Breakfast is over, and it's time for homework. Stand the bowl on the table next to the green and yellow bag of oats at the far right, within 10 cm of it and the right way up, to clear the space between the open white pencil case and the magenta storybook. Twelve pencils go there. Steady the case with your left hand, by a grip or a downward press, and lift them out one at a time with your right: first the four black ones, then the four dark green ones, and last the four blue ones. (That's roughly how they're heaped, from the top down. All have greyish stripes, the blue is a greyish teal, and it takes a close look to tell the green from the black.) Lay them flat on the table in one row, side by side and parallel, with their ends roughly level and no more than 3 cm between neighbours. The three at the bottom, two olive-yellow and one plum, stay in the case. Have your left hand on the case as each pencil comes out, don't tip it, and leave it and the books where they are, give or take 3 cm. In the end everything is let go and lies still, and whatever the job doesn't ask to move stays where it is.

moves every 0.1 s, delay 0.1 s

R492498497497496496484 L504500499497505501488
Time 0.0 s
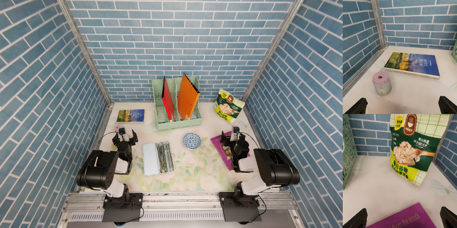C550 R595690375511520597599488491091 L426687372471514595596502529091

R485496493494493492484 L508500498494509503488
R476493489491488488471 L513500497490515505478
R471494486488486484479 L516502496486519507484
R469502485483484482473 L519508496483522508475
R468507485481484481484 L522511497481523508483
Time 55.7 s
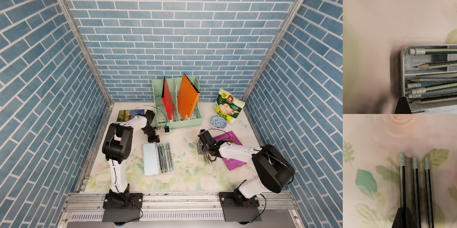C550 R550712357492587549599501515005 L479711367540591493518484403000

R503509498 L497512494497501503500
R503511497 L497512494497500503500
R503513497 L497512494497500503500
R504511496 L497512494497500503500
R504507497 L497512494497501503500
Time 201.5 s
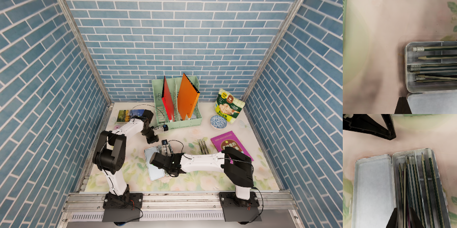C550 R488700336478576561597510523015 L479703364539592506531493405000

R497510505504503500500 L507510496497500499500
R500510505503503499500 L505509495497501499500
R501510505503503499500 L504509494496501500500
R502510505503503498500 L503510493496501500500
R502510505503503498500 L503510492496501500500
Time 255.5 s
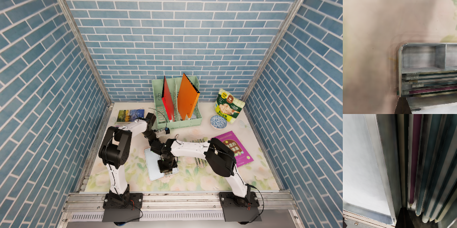C550 R491715316487596474594520526002 L481711361539592496531483406000

R504494501501500499507 L497510496498500502500
R499493500 L497510496498500503500
R499492500 L497510496498500503500
R499493500 L497510497498500503500
R499493500 L497510497498500503500
R499493500 L497510496498500503500
R499493500 L497510497498500503500
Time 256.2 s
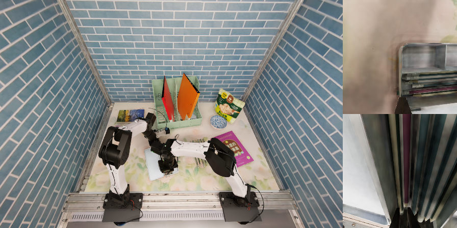C550 R492715316489596475595518526009 L481711361539592496530483406000

R499493501 L497510496498500503500
R498494501 L497510497498500503500
R496494502 L497510497498500503500
R494495502501500503500 L497510496498499503500
R494496503501500503500 L497510497498499503500
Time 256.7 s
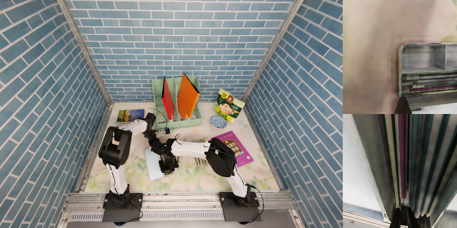C550 R493714316490596474595517526009 L481711361539592496530483406000

R494498503 L497510497498500503500
R495498502 L497510496498500503500
R495498502 L497510496498500503500
R495499502 L497510497498500503500
R496499502 L497510496498500503500
R497500501 L497510496498500503500
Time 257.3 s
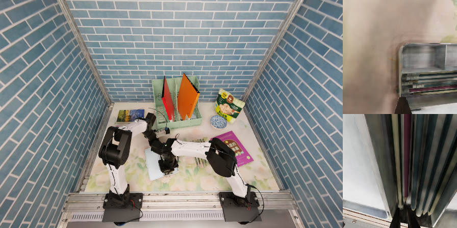C550 R492714316488596475595518526009 L481711361539592496530483406000

L497510496498500503500
L497510497498500503500
L497510496497499503500
L497510496498500503500
R501501500500500500491 L497510497498500503500
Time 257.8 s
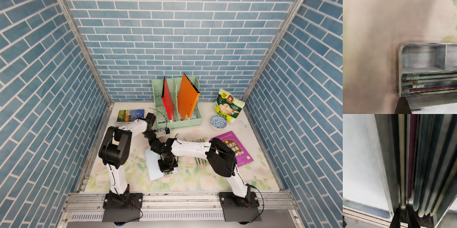C550 R492714316488596475595519526005 L481711361539592496530483406000

R501501500500500500491 L497510497498500503500
L497510497498500503500
R502501499 L497510497498500503500
R502501499 L497510497498500503500
R502501499 L497510497498500503500
R502503498 L497510496498500503500
R502505497498500499500 L497510497498500503500
R501506497 L497510497498500503500
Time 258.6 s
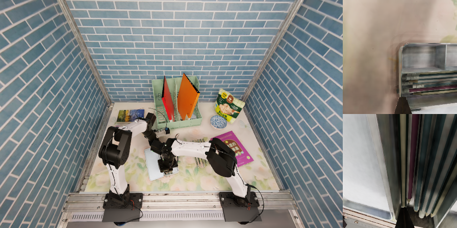C550 R492714316487596475594519527000 L481711361539592496530483406000

R500507497 L497510497498500503500
R500507497 L497510496498500503500
R501507497 L497510497498499503500
R502507497498500498500 L497510497498500503500
R503507497498500497500 L497510497498500503500
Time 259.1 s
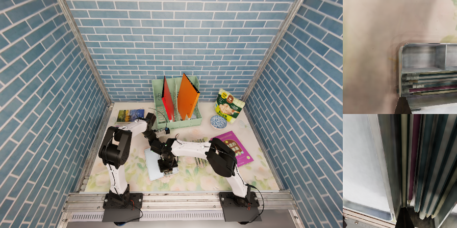C550 R491714317487596476594520527000 L481711361539592496530483406000

R504507497498500497500 L497510496498500503500
R505507498498500497500 L497510496498500503500
R505507498498500496500 L497510496498500503500
R505507498498500496500 L497510497498500503500
R505507497498500496500 L497510497498499503500
R504507498499500497500 L497510496498500503500
R503505498 L497510496498500503500
R502503499 L497510496498500503500
R502501500500500499500 L497510497498500503500
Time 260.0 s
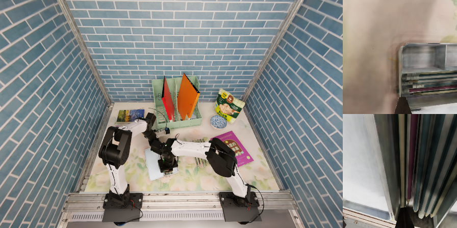C550 R492714316488596475595519527000 L481711361539592496530483406000

R501500500 L497510497498500503500
R500499500 L497510496498500503500
L497510497498499503500
R500499501500500500514 L497510496498500503500
R500499500500500500509 L497510496498500503500
R500499501500500500506 L497510496498500503500
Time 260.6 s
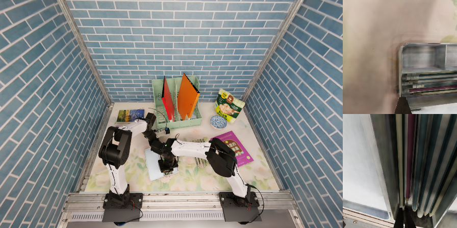C550 R492714316488596475595519527011 L481711361539592496530483406000

L497510496498500503500
L497510496498500503500
L497510496498500503500
L497510496498500503500
L497510497498500503500
L497510497498499503500
L497510497498500503500
L497510496498500503500
L497510496498500503500
L497510497498500503500
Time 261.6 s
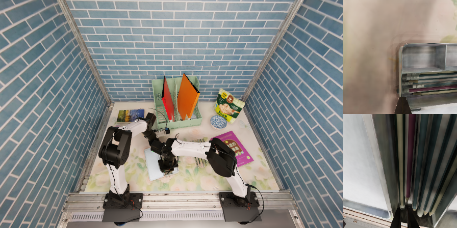C550 R492714316488596475595519527008 L481711361539592496530483406000

L497510496498500503500
L497510496498500503500
L497510496498500503500
L497510496498500503500
L497510496498500503500
L497510496498500503500
L497510497498500503500
R499501499 L497510496498499503500
R499501498 L497510496498499503500
R498503499499500500500 L497510497498500503500
R498504499 L497510496498500503500
R498506499 L497510496498500503500
R499509498 L497510497498500503500
R499511498498500499500 L497510496498500503500
R499512498 L497510496498500503500
R499511498 L497510497498499503500
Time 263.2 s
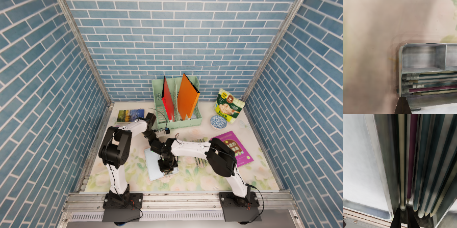C550 R492714316489596475595518527008 L481711361539592496530483406000

R498510498 L497510496498500503500
R498508498 L497510496498500503500
R499508498 L497510497498500503500
R499507498 L497510497498500503500
R500508497 L497510496498500503500
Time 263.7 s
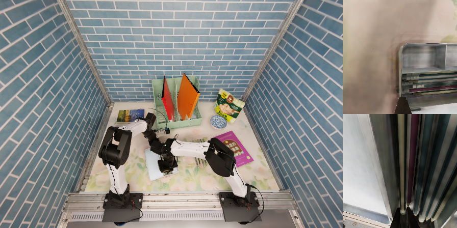C550 R492715317488596475595519527008 L481711361539592496530483406000

R500508497 L497510497498500503500
R500508497 L497510497498500503500
R501507498 L497510496498500503500
R500505498 L497510496498500503500
R501504498 L497510496498499503500
R501502498 L497510496498499503500
R501502498 L497510496498500503500
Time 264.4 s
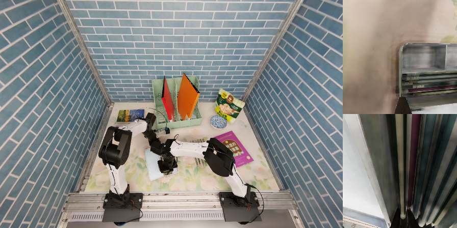C550 R492716316489596474595518526008 L481711361539592496530483406000

R502502498 L497510496498500503500
R502502498 L497510496498500503500
R502502498 L497510496498500503500
R501502498 L497510497498500503500
R502502498 L497510497498500503500
R502502498 L497510497498500503500
R502502499 L497510496498500503500
R502502498 L497510496498500503500
R502502498499500499492 L497510497498500503500
R502502498499500499492 L497510497498499503500
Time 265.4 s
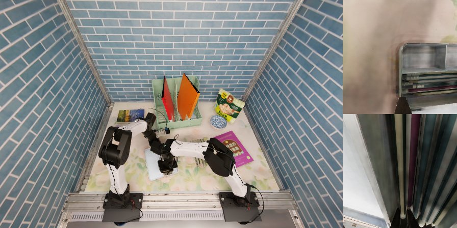C550 R492716316488596473595519526005 L481711361539592496530483406000

R501501499 L497510497498500503500
R502502499 L497510496498500503500
R501501499 L497510496498500503500
R500497500 L497510496498500503500
R499492501500500500496 L497510497498500503500
R499488502 L497510497498500503500
R500484502 L497510497498500503500
R501477502 L497510497498499503500
R501471502 L497510497498500503500
R502473502 L497510497498500503500
R503476501 L497510497498500503500
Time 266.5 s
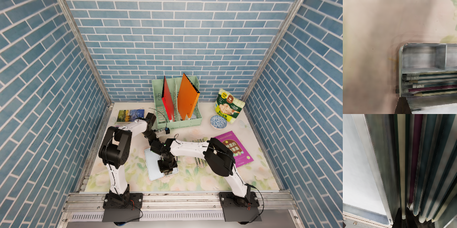C550 R492715316489596473595518526005 L481711361539592496530483406000

R503479501 L497510497498500503500
R503479501 L497510497498500503500
R503479501 L497510497498500503500
R503479501 L496510497498499503500
R502480500 L496510497498499503500
R501483501 L496510497498499503500
R499490501 L496510497498500503500
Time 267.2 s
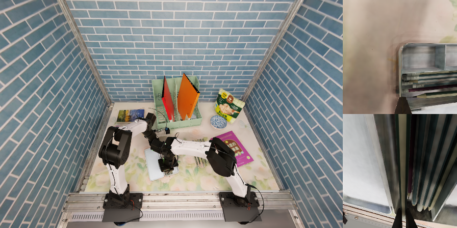C550 R493710316489595472595518526005 L481711361540592495530482406000

R498497502 L496510497498500503500
R496502503 L496510497498500503500
R495502504 L496510497498499503500
R495502503 L496510497498499503500
R495503503 L496510497498499503500
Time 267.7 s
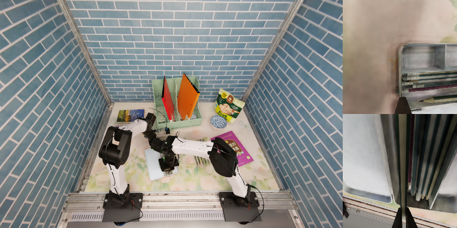C550 R493709315489595472595518526005 L481711361540592495530482406000

R496503503 L496510497498500503500
R497503503 L496510497498500503500
R499503502 L496510497498500503500
R500503501 L496510497498499503500
R501503500 L496510497498499503500
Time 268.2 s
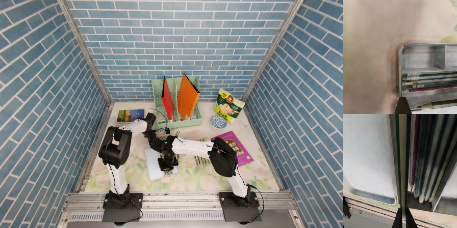C550 R492709316487595473594520527005 L481711361540592495530482406000

R501503500 L496510497498500503500
R501503500 L496510497498500503500
R513499503 L496510497498500503500
R525495506 L496510497498499503500
R538494509500501497496 L496510497498499503500
R546490512501503496496 L496510497498499503500
R535488509502502497496 L496510497498500503500
